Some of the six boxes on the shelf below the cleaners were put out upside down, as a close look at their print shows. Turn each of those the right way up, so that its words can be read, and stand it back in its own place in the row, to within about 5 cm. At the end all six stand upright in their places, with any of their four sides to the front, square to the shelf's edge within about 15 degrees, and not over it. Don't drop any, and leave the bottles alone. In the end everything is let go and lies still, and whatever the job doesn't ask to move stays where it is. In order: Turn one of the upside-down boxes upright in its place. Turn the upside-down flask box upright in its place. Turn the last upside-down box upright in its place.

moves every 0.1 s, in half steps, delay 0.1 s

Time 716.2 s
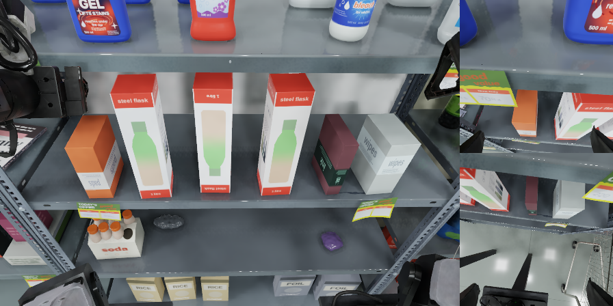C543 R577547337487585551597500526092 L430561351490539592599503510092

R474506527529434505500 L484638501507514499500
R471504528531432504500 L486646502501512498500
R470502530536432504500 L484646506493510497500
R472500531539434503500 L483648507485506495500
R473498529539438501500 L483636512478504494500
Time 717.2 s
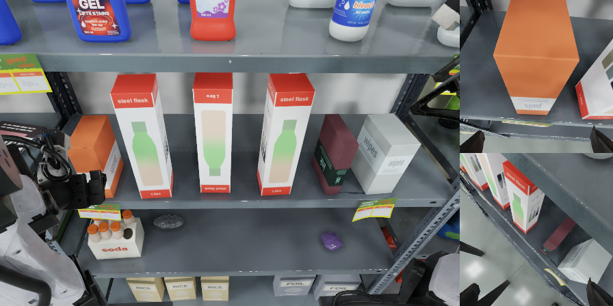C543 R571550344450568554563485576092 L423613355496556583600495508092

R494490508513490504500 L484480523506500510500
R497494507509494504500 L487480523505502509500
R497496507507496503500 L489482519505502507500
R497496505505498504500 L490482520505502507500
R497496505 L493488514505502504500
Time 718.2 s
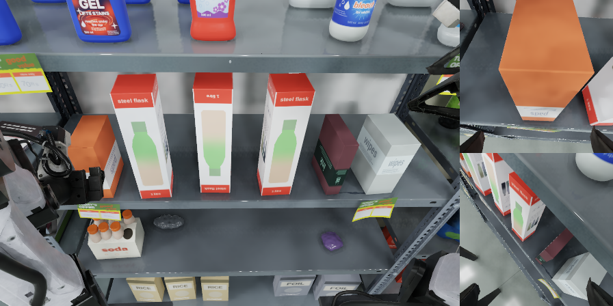C543 R570549345447564556560482578092 L421610358494554584600499508092

L503500512
L504504524
L503508535
L500512538
L496512540497496496500
L493512541497494496500
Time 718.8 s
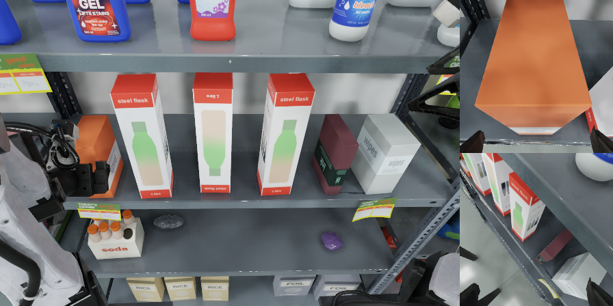C543 R570549345447564556560482578092 L422611365496553585600501504092

L493512539497494496500
L494512535497494496500
L493510528498494495500
L495508524498494495500
L496506513500494496488
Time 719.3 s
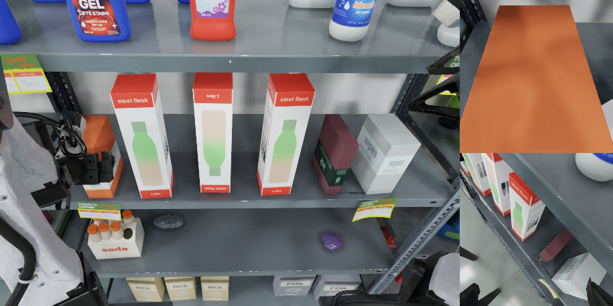C543 R570549345447564556560482578092 L422613374496553584600501504089

L498506504499494497488
L499506497497496496495
L497508496497496496500
L499506497498496495500
L499506497498496495500
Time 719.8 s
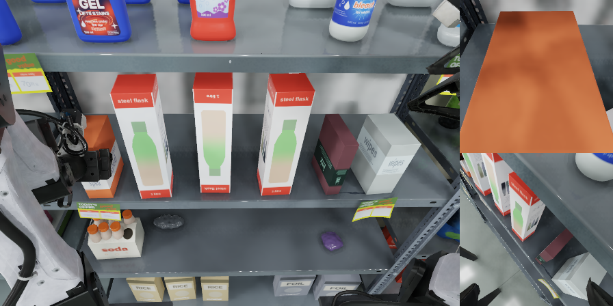C543 R570549345447564556560482578092 L421613374495553584600501505081

L499506497497496496460
L499504497499498497460
L499504497499500497481
L502504496498500499486
L501504498498500499486
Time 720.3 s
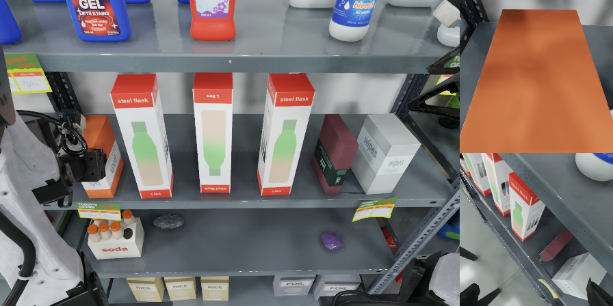C543 R570550345447564556560482578092 L421613374495554584600500506056

L499504497498500499486
L499504497
L501504498
R493506497499496502500 L498480504504500502490
R486514493497492505500 L495456511509500504490
R476522491494488508500 L498446486510508507490
R466526488493484510500 L501438461511514510490
R456530485491480514500 L513442422508522511490
R450530485492476516500 L523446396506530514490
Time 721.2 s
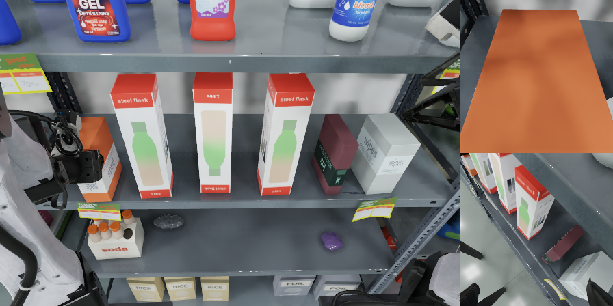C543 R567556343442565549556489582092 L421611364497559580600497506056

R446532483492474516500 L546452382509538513490
R445532480491472518500 L558456384514542513490
R444532478491472518500 L578460398522546509490
R446532478491472518500 L591462413528548507490
R444532478492472521500 L615460442534556503490
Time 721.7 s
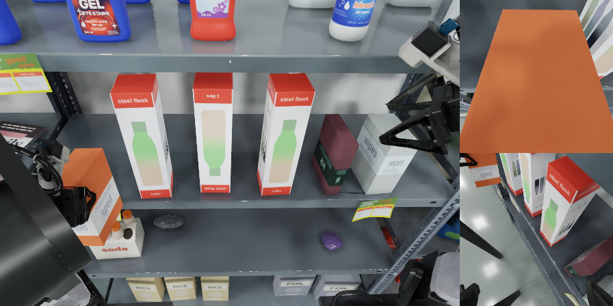C543 R559564340430563534544500590092 L431610338510564576599491495056

R444530478492472521500 L629458462540562499490
R444530478492472521500 L645456485540574495490
R445528476492472521500 L654456494538580490490
R447528477492472521500 L664454497532590484490
R450528478493472519500 L672456489522596477490
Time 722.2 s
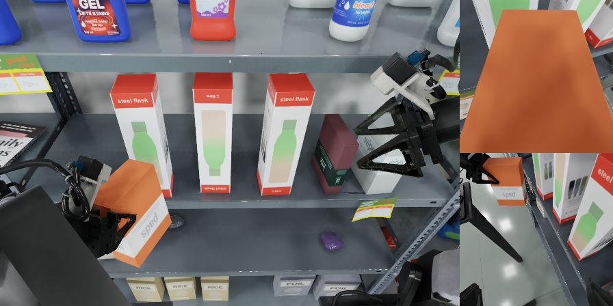C543 R549574335418556513525515596092 L463606331553555565582485445055

R452528479495474520500 L667456485515596474490
R454528480496476518500 L660452486509592473490
R456526481496476518500 L647442493506582474490
R455524483496478518500 L644438496500576471490
R459522485497480516500 L633442495496564471490
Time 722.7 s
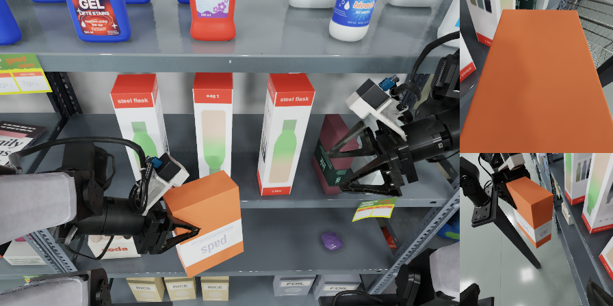C543 R542581330412548497509524597092 L492605327583552522538478410055

R463518484497482516500 L627444494495556473490
R468514487498484514500 L609446495496544476490
R472512489500486513500 L593448496496538476490
R478504494502490510500 L561454498498524477490
R486498498503494508500 L537456498501514479490
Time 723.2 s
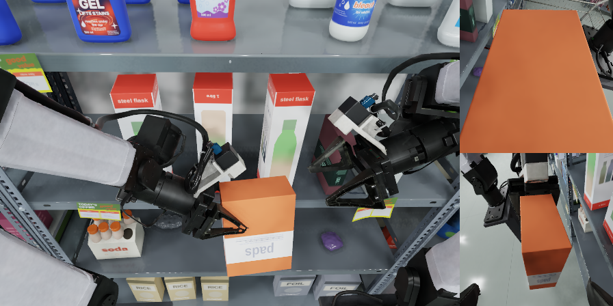C543 R537585328410542486498527596092 L512602326588548495510471405055

R489494499504498506500 L520458496502510481490
R491494500 L518458495504510482490
R492494498 L518458495507510481490
R492494498 L517458497507510481490
R492494498 L515460496506510483490
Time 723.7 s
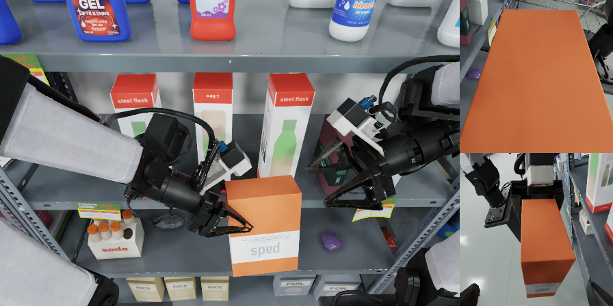C543 R537585328410541486497526596092 L513601326589546494509471405055

R494496499 L511468496505508485490
L507478495505506489490
L504488495503504495490
L502496496
hold
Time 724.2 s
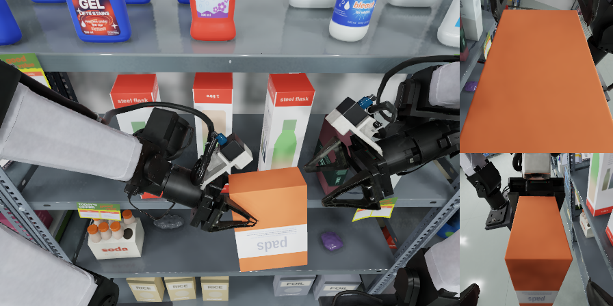C543 R536585328409540486497526596092 L514597326591540492504472404055

hold
hold
R493504501
R484510501
R474512499496500500500
R469510496493500501500
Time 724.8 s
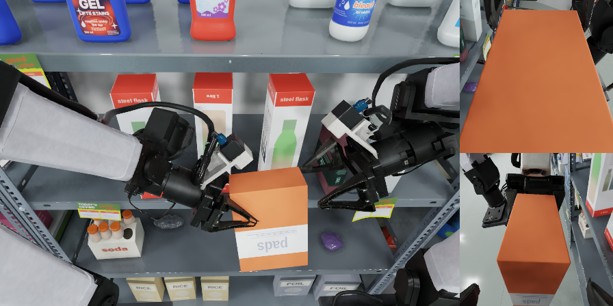C543 R533587328410541485494522597092 L514597326591540492504472404055

R467510495490502502500
R466508492488504501500
R469506492486504502500
R471504491486506502500
R477506493486506502500
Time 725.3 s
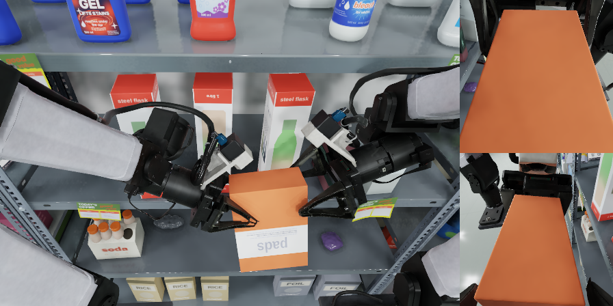C543 R526591327410540484493522597092 L514597326591540492504472404055

R478502494487506500500
R487498496487506500488
R495496497489506499488
R498496499491504500494
hold
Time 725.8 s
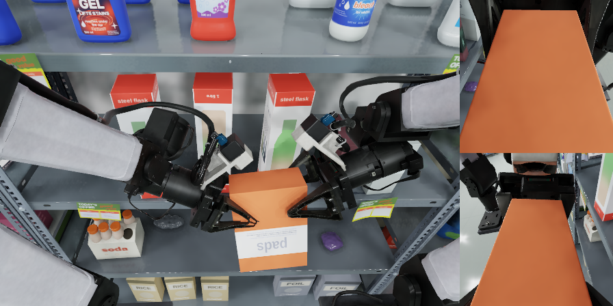C543 R524591326410540484494526596081 L514597326591540492504472404055

hold
hold
R500498500497502501460
R500498500500500500460
R500498500500500500481
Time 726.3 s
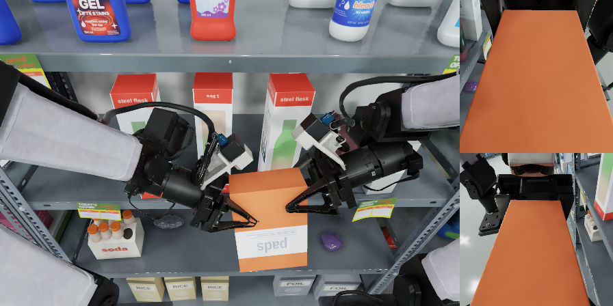C543 R524591326409539484495527596058 L514597326591540492504472404055

R500498500500500500483
R499498502502500501483
R499498502502500501483
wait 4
L499500502500500500538
L499500502500500500538
L498504499500500500522
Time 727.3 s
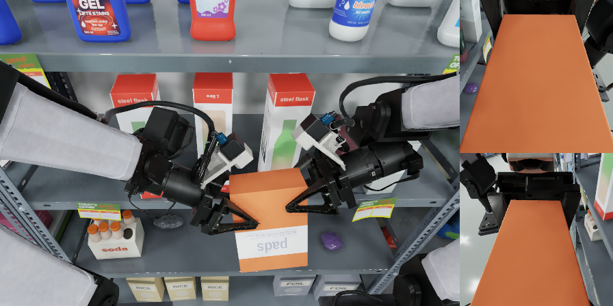C543 R524592326410541484495527596058 L515595326592539492502473404091

R499494502 L495514497
R497494501 L495516497497498505500
R499494502 L495516497497498505500
R499494502 L480508499496496505500
R499494502 L467502500496496505500
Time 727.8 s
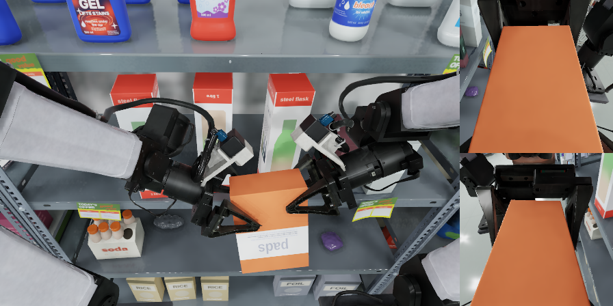C543 R524592326410541484495527596058 L514596325592539490502471404092

R499494502 L449486509
R499496502 L442466519512502497500
L450460525523504493500
L460466523528508492500
R508504497483508498490 L472482517528506493500
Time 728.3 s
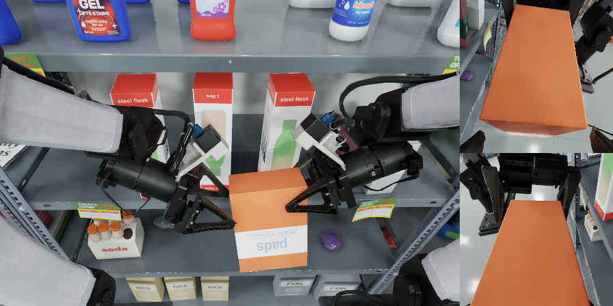C543 R524591326409539484495527596058 L503592325591541491506465407092

R515508492463516498490 L479492516528504492500
R521514484438526499490 L490498511527504491500
R525520481420532499490 L497502507523502489500
R524522478406536501490 L505506503522502486500
R524518483401538503490 L509512495519502485500
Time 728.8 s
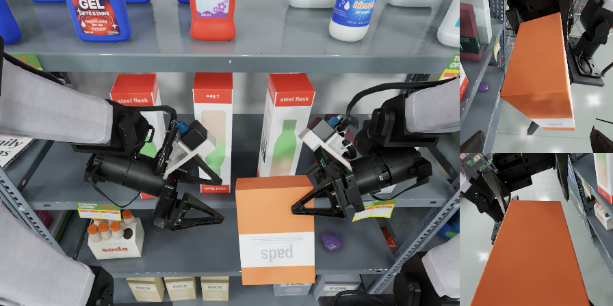C543 R528592324407534485508558581058 L501592328592538496503484401092

R523516484396538503490 L514512489517504484500
R523516489395538505490 L518510486518504482500
R524516492394536504490 L524510483518506482500
R526518492393536506490 L526508477513508482500
R528518493390534507490 L526510475508510484500
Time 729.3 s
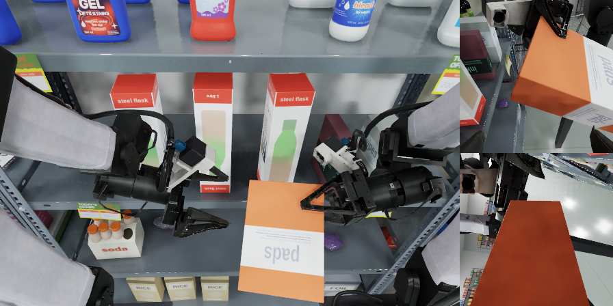C543 R533594323403521492518595526058 L504594329596529501498509400092

R528518493389530509490 L524510474505510485500
R529520496388526511490 L525512476506508487500
R529520496390524512490 L523518475503508490500
R530524497394520513490 L522520473497508492500
R530524497397518515490 L523520475499506493500
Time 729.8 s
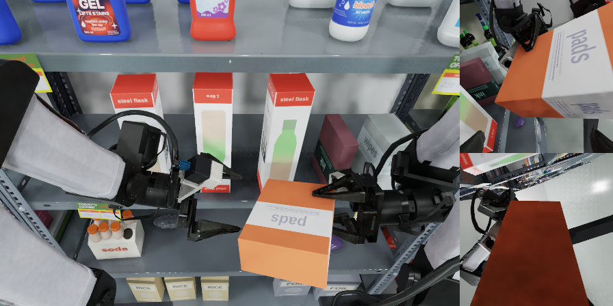C543 R540598327401510508505588453058 L510594327598519500493533406092

R529528496404512516490 L522518477500506496500
R528530498413508516490 L521520479495504497500
R524534492423502512490 L520518485498500499500
R522536486431498509490 L521518488498498499500
R515538478447492503490 L518518491495494502500
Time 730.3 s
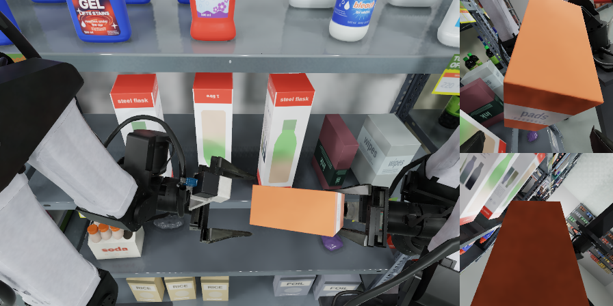C543 R545603331402506518489561422058 L515593325599514497491547412092

R509538473457488502490 L516518494490494502500
R502526468467484500490 L508518497488492503500
R500516467475484501490 L503520499484492506500
R498512468481484502490 L499520497484494506500
R497510470487484500490 L499516497488494506500
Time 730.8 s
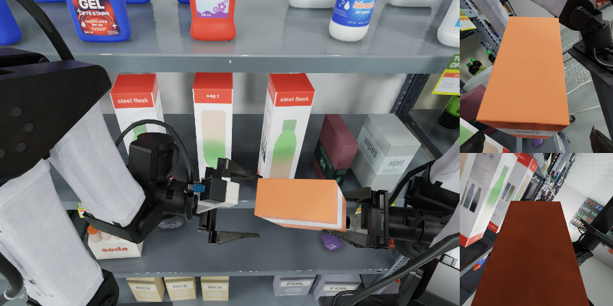C543 R547607332402508520487551415058 L517593325599513498492548412092

R497510470487484500490 L499514497489494504500
R497510470487484500490 L499514497489494504500
R498508472489484499490 L499512497492496503500
R497506479494486499490 L498508499495498502500
R498504486498490499490 L498504499
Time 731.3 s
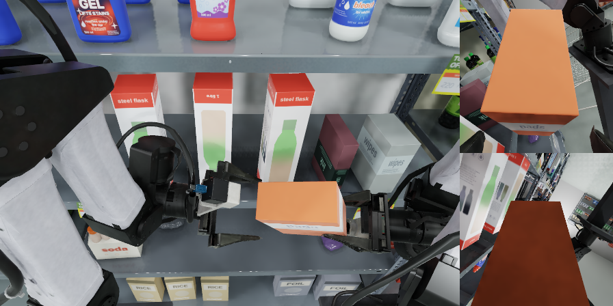C543 R546608329401508514491546412058 L517595325599514499493544410092

R498502490
R500500496
hold
hold
hold
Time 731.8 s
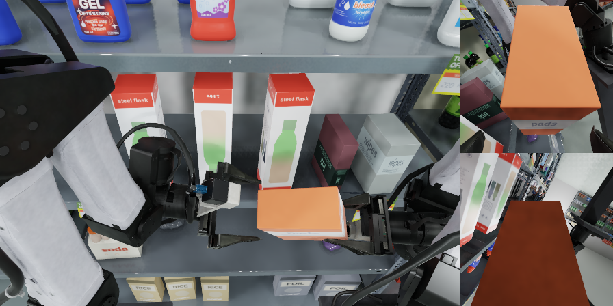C543 R546608328401509511494545411058 L517595325599515499493543410092

hold
L503504493
L504506487500498500500
L504508487
L503506495
hold
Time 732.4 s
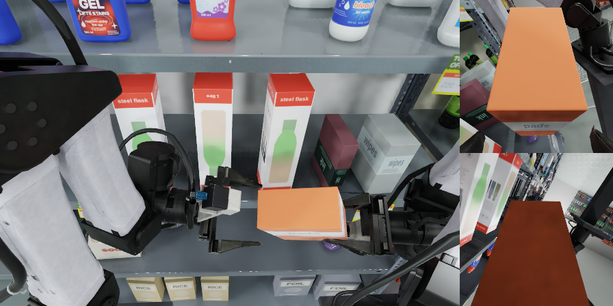C543 R546608328401509511494546411058 L517596323599514500493543410092

hold
hold
hold
L518498500
L531498500
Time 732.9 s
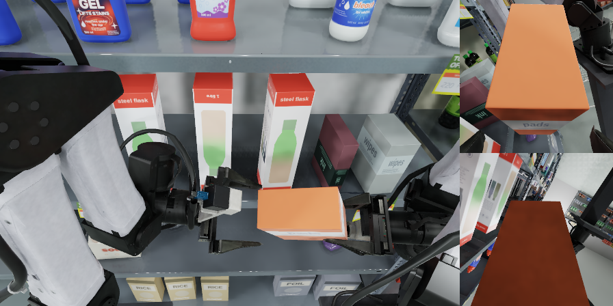C543 R546608328401508511494546411058 L518596323599514500493544411092

L542502500498496499500
L546500506498492499500
L545504513496490500500
L542500518497490501500
L530496521498490499489
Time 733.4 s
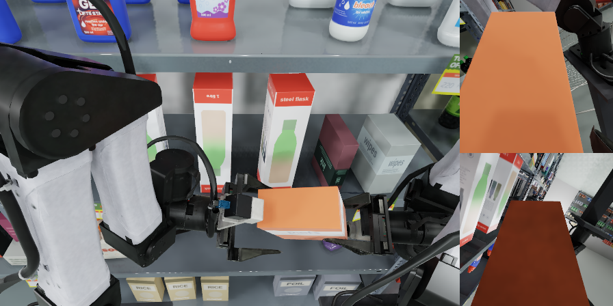C543 R546608328401508512493546411058 L527597320599514499493543410089

L516492521501492498489
L508494520501494498494
L507494517
L506492514
L507490512
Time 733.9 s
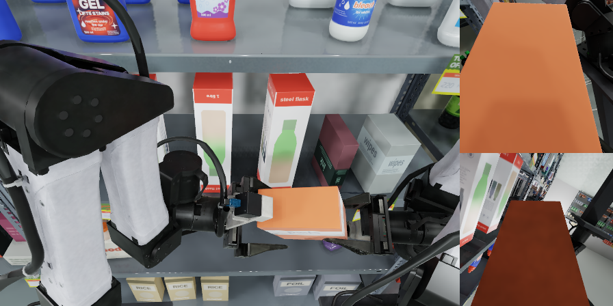C543 R546608328401508512493546411058 L528597322599514502495543410080

L505492509503498499460
L504496506503500499460
L501498498502502501482
L501498498502502501487
L501498498502502501487
